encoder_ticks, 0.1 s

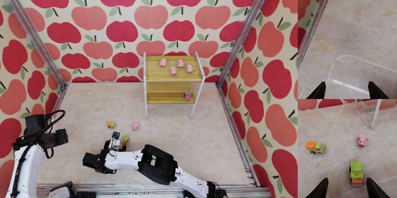R joints 75 138 105 -52 62 90, 265 113 60, 86 -19 -47, -26 -96 -8, 63. L joints 21 59 50 -51 3 0, 243 389 156, 47 13 -87, 33 -94 4, 69. Camera -110 -40 890, 63 -1 -78, -2 -100 0
2904,3624,3248,1460,2753,3071,63,2288,2725,2614,1467,2077,2048,69

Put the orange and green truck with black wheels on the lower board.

2907,3625,3230,1413,2776,3077,64,2308,2736,2645,1504,2068,2069,69
